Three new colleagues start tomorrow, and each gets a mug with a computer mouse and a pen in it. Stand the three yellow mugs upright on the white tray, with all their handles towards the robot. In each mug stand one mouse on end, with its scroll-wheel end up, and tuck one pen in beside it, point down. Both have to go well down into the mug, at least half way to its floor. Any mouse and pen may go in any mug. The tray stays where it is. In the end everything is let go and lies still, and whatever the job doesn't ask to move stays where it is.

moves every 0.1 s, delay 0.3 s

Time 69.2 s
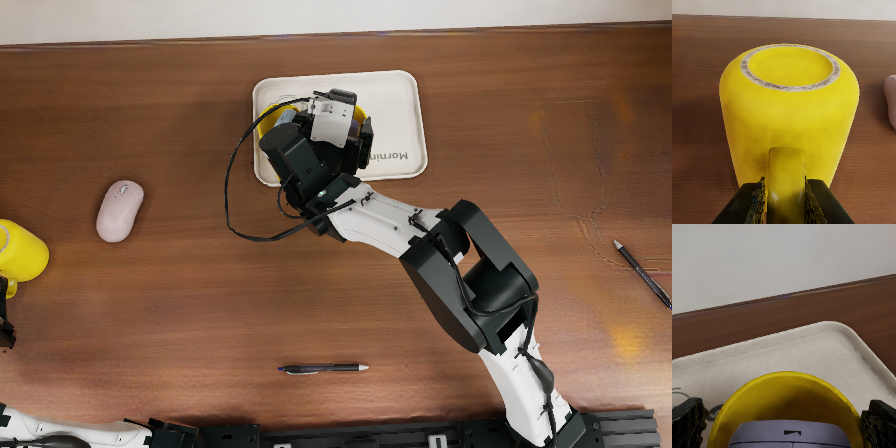C569 R505698373529535589595498470074 L370709307504529596600497497014

R491472479505499510500 L523454510506502492490
R494468480506499516500 L531459510506502488490
R494464483507498519500 L533462511506502487490
R491463484507497522500 L535461512507502487490
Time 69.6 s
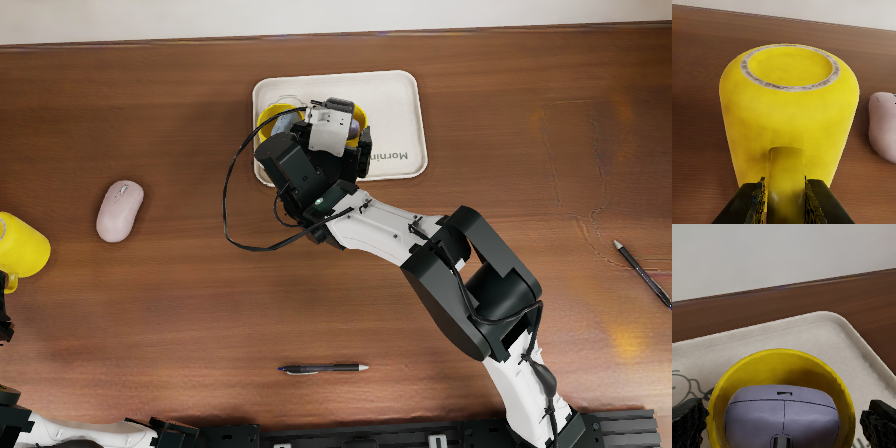C569 R505698367529536589596496471074 L374701308504532595599488500014

R491468483506496522500 L536462512506501486490
R491472483505496521500 L538464512506501485490
R491473483504496522500 L539465513506502484490
R491472483504495522500 L540468512505501483490
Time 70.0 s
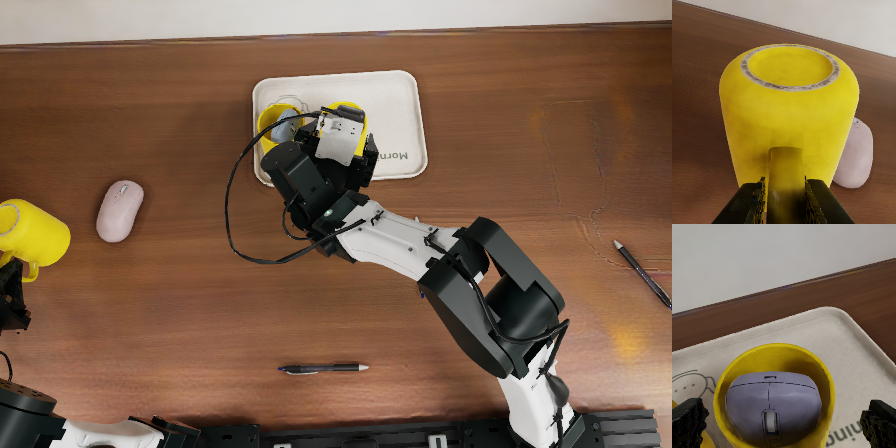C569 R506693363522537590595512472074 L385696312508531595596473501014

R491471483505495522500 L540470512504501483490
R491472483505495522500 L541471512504501482490
R492474482504495522500 L541472512504500482490
R493476482503495521500 L540474511504500482490
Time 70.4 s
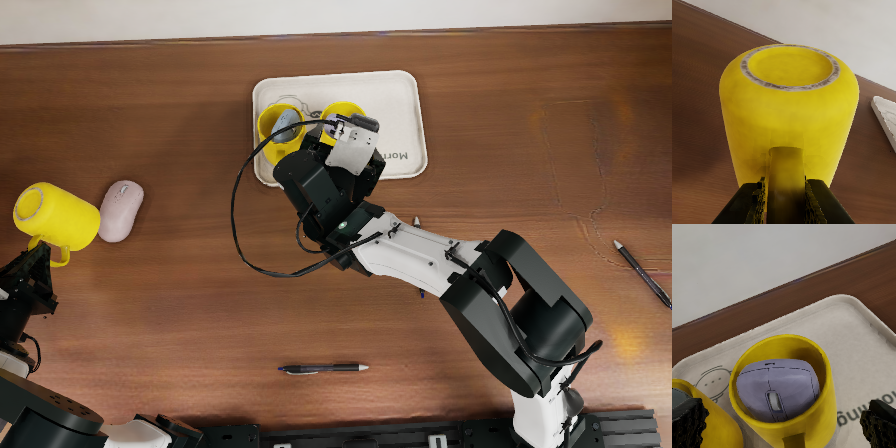C569 R506690358513538591592529475074 L398691316513528595590457500014

R492475482503495521500 L540475511503499481490
R492474481504495521500 L539476512502499481490
R492475481504495521500 L537477512503498482490
R493476480503494521500 L536477512503497482490
